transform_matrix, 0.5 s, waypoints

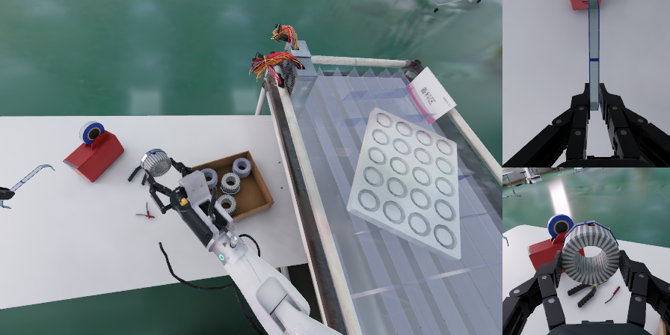R 425 125 196, 78 61 -13, 59 -79 -16, 62. L 372 456 172, 22 -14 -97, -53 -85 0, 10. Camera 147 -4 717, 46 -18 -87, -9 -98 15
right matrix: 0.202 0.589 0.783 0.425 -0.050 -0.792 0.609 0.125 0.978 -0.162 -0.131 0.196; gripper: 0.062
left matrix: 0.818 -0.532 0.219 0.372 -0.514 -0.847 -0.140 0.456 0.260 0.001 -0.966 0.172; gripper: 0.010

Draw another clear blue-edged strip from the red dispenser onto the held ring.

right matrix: 0.201 0.588 0.784 0.425 -0.050 -0.793 0.607 0.125 0.978 -0.161 -0.130 0.196; gripper: 0.045
left matrix: 0.788 -0.588 0.181 0.386 -0.566 -0.808 -0.163 0.411 0.242 0.026 -0.970 0.207; gripper: 0.005
